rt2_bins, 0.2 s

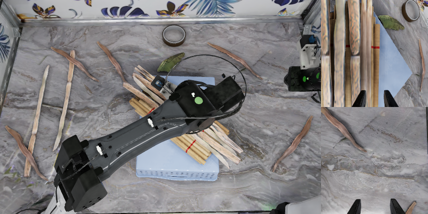R 400 -383 154, 47 0 -88, 0 -100 0, 37. L 330 -58 171, 59 8 -80, 67 -60 43, 24. Camera 11 12 838, 41 0 -91, -1 -100 -1

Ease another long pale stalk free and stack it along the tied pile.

0 128 128 128 128 128 128 156 134 151 146 133 131 117 175
